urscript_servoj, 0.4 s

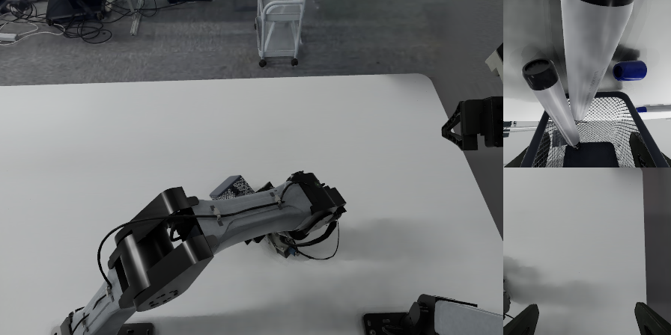R joints -12 76 99 -85 -7 -12, 272 -348 305, 48 2 -88, 2 -100 -1, 92. L joints -64 131 102 -80 -39 65, 253 23 51, 45 50 -74, -71 71 5, 75. Camera -2 16 698, 49 -2 -87, -4 -100 0
servoj([-0.2144, 1.3329, 1.7215, -1.4769, -0.1257, -0.2070]) # right
rq_move(0) # right
servoj([-1.1226, 2.2832, 1.7750, -1.3989, -0.6740, 1.1304]) # left
rq_move(48) # left

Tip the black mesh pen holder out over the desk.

servoj([-1.0788, 2.2311, 1.7467, -1.3667, -0.7368, 1.1727]) # left
rq_move(79) # left
